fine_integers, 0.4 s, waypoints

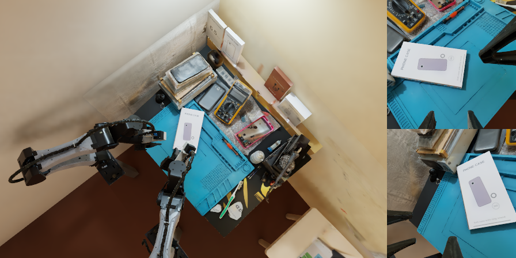R 261 46 154, 47 66 -59, 46 -75 -47, 0. L 236 125 149, 58 -42 -69, -64 -77 -6, 35. Camera 205 -138 1392, 13 16 -98, 78 -62 0
26067,4621,15373,-23096,-3853,-8363,0,23645,12490,14871,25398,-9508,11100,3517

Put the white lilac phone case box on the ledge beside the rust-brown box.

25809,4170,14367,-23538,-3784,-8000,0,23798,12702,14903,25487,-9431,11177,3536
